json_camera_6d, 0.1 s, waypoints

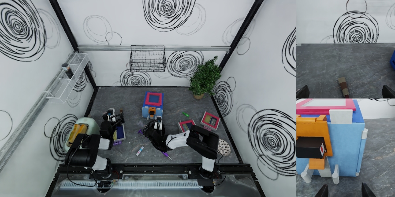R 71 172 897, 8 -56 83, 99 10 -4, 45. L -236 104 891, 5 -66 75, 100 1 -6, 94. Camera 888, 1 -64 -77
{"right": {"position": [0.071, 0.172, 0.897], "rotation": [0.059, -0.826, -0.561, 0.995, 0.096, -0.037], "gripper": 0.045}, "left": {"position": [-0.236, 0.104, 0.891], "rotation": [-0.026, -0.753, -0.658, 0.998, 0.013, -0.055], "gripper": 0.094}}

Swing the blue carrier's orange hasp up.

{"right": {"position": [0.021, 0.166, 0.904], "rotation": [0.033, -0.822, -0.569, 0.990, 0.106, -0.095], "gripper": 0.045}, "left": {"position": [-0.236, 0.104, 0.891], "rotation": [-0.026, -0.753, -0.658, 0.998, 0.013, -0.055], "gripper": 0.094}}
